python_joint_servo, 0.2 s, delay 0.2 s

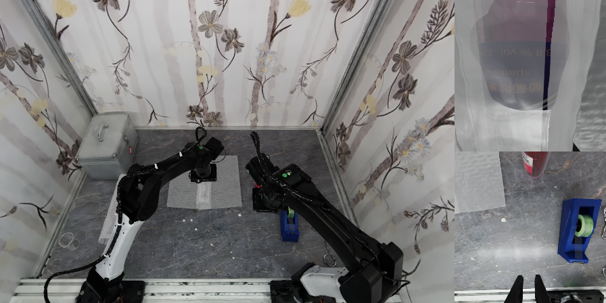R joints 33 74 71 -75 8 34, 220 -188 186, 25 -1 -97, -3 -100 0, 14. L joints -35 136 114 -57 -7 -38, 425 30 25, 22 1 -97, 4 -100 0, 57. Camera -125 -56 883, 63 -1 -77, 0 -100 1
right.servo_j([0.570, 1.297, 1.245, -1.301, 0.144, 0.589])
right.gripper.move(0.014)
left.servo_j([-0.616, 2.378, 1.984, -0.995, -0.117, -0.666])
left.gripper.move(0.057)

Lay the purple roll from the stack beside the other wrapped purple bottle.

left.servo_j([-0.609, 2.330, 2.022, -1.043, -0.124, -0.655])
left.gripper.move(0.040)
